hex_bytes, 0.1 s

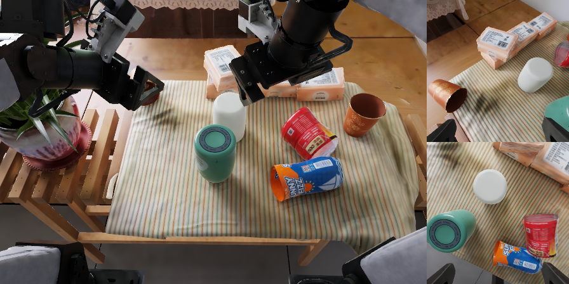R 86 344 358, -13 96 27, 89 -1 46, 92. L -136 358 411, 54 60 59, 75 -2 -66, 91. Camera 562, -1 81 59, 100 2 0

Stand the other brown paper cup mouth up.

8008008008037F47FD00A7A97D486A8CD7EB79B00D
